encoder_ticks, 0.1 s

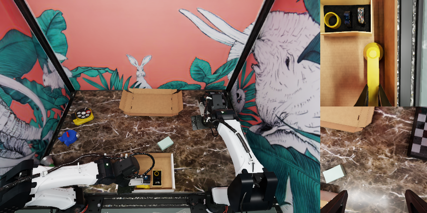R joints 4 77 71 -53 -3 -5, 330 -270 193, 49 8 -87, 17 -99 0, 84. L joints -68 74 37 -34 7 22, 77 57 39, 0 -35 -94, -100 2 -1, 16. Camera -126 -58 870, 64 -1 -77, -1 -100 0
2095,2920,2851,1442,2011,1995,84,1276,2888,2468,1664,2127,2296,16

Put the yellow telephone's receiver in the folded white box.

2095,2920,2851,1442,2011,1995,83,1279,2893,2471,1659,2130,2298,30
